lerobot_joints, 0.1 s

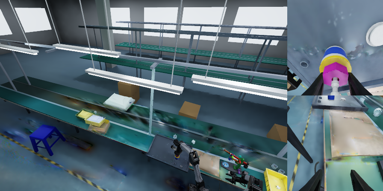R joints -16 81 29 -33 -60 -95, 223 -105 75, 27 83 -49, 96 -24 14, 53. L joints 41 126 110 -72 2 -22, 327 483 88, 3 0 -100, 89 -46 2, 43. Camera -861 589 1754, 80 25 -54, 30 -95 0
{"right_j1.pos": -16.2, "right_j2.pos": 81.4, "right_j3.pos": 28.8, "right_j4.pos": -32.6, "right_j5.pos": -59.6, "right_j6.pos": -94.6, "right_grip.pos": 58, "left_j1.pos": 41.0, "left_j2.pos": 126.1, "left_j3.pos": 110.1, "left_j4.pos": -72.5, "left_j5.pos": 1.8, "left_j6.pos": -21.7, "left_grip.pos": 47}

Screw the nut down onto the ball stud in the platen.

{"right_j1.pos": -16.2, "right_j2.pos": 81.4, "right_j3.pos": 28.8, "right_j4.pos": -32.6, "right_j5.pos": -59.6, "right_j6.pos": -94.6, "right_grip.pos": 59, "left_j1.pos": 41.1, "left_j2.pos": 126.6, "left_j3.pos": 110.6, "left_j4.pos": -72.6, "left_j5.pos": 1.3, "left_j6.pos": -23.0, "left_grip.pos": 46}
